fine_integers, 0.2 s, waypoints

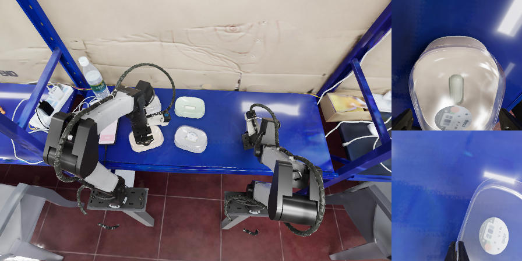R 282 -246 24, 68 14 -72, 27 -96 6, 5. L 243 178 60, 1 0 -100, -93 -36 -1, 92. Camera -164 -28 848, 48 0 -88, 4 -100 2
28219,-24595,2432,-28401,-4332,-11576,487,24293,17846,5964,-25866,17731,-84,9235

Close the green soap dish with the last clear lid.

28755,-24649,5276,-28009,-4373,-12852,0,24781,17574,8718,-25667,17495,-1581,9319
